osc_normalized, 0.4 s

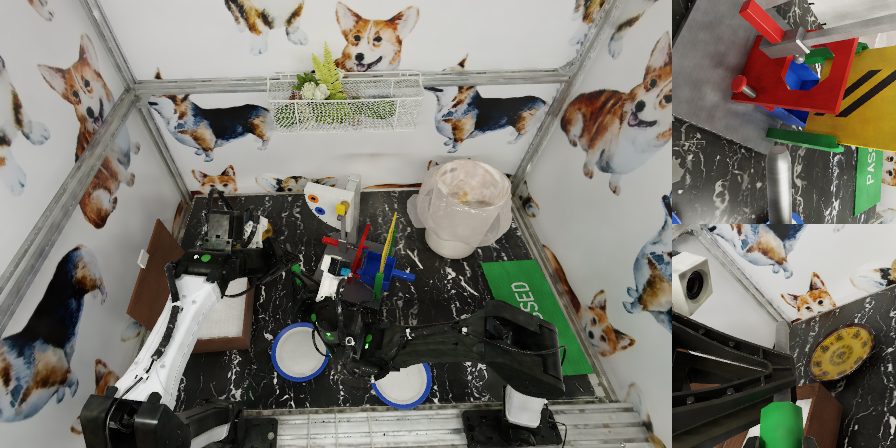R 266 146 236, 87 48 -9, 34 -72 -61, 18. L 303 165 247, 44 -63 -64, 8 -68 73, 15. Camera -128 69 894, 63 -1 -77, -3 -100 -1

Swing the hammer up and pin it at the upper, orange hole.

[-0.001, -0.003, -0.002, 0.000, 0.000, 0.000, 1.00, -0.051, 0.074, 0.069, 0.000, 0.005, 0.002, 0.14]
